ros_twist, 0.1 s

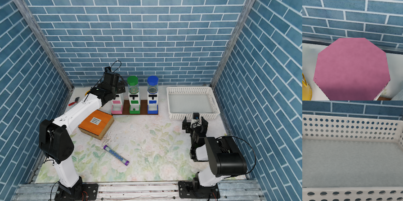R 363 -328 106, 98 -14 -17, -12 -99 12, 92. L 509 157 251, 84 16 -51, 18 -98 -1, 92. Camera -120 -62 867, 64 -1 -77, -1 -100 0

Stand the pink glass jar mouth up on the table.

right_twist: {linear: {x: 0.000, y: 0.000, z: 0.000}, angular: {x: 0.00, y: 0.00, z: 0.00}}
right_gripper: {position: 0.092}
left_twist: {linear: {x: 0.076, y: 0.020, z: -0.057}, angular: {x: -0.03, y: 0.04, z: 0.01}}
left_gripper: {position: 0.092}
